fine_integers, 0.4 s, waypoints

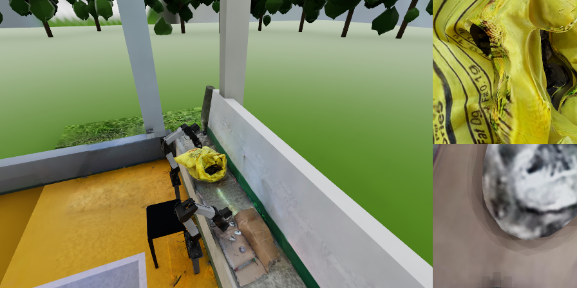R 245 -309 34, 31 19 -93, 40 -91 -5, 58. L 280 398 325, 49 -1 -87, -3 -100 -1, 95. Camera -127 -1185 1433, 28 78 -56, 94 -34 0
24488,-30932,3358,-29115,-6020,-5197,5792,27957,39785,32481,30368,-472,8029,9453

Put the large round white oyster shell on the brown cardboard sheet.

24588,-30829,3592,-29087,-6062,-5452,7402,27952,39778,32480,30366,-476,8023,9460
